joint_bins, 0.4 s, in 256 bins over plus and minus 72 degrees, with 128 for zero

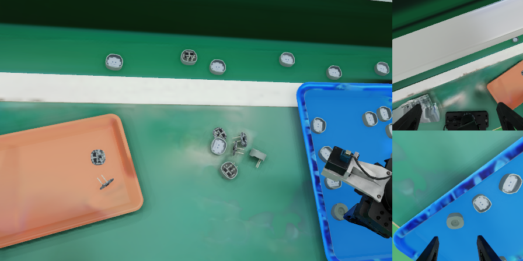R joints -21 90 59 -57 -6 -95, 256 -387 61, 5 9 -99, 96 -26 3, 49. L joints 22 62 90 -92 11 20, 189 353 302, 47 -1 -88, 0 -100 1, 94. Camera 0 1 705, 40 -15 -90, 25 -93 26

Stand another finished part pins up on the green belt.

133 112 102 156 90 154 134 128 128 128 128 128 128 255
